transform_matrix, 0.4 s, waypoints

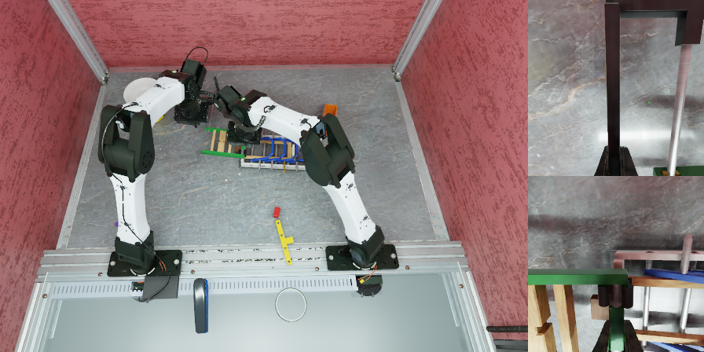R 365 29 62, 21 9 -97, -9 -99 -11, 12. L 445 187 70, 23 4 -97, -8 -99 -6, 8. Camera -195 -17 917, 46 -2 -89, -3 -100 0
right matrix: 0.973 -0.089 0.211 0.365 -0.110 -0.990 0.090 0.029 0.201 -0.111 -0.973 0.062; gripper: 0.012
left matrix: 0.970 -0.081 0.231 0.445 -0.093 -0.995 0.042 0.187 0.227 -0.062 -0.972 0.070; gripper: 0.008

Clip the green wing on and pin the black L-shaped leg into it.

right matrix: 0.973 -0.089 0.211 0.365 -0.110 -0.990 0.089 0.029 0.201 -0.110 -0.973 0.062; gripper: 0.000
left matrix: 0.970 -0.082 0.228 0.436 -0.093 -0.995 0.042 0.187 0.224 -0.062 -0.973 0.070; gripper: 0.000
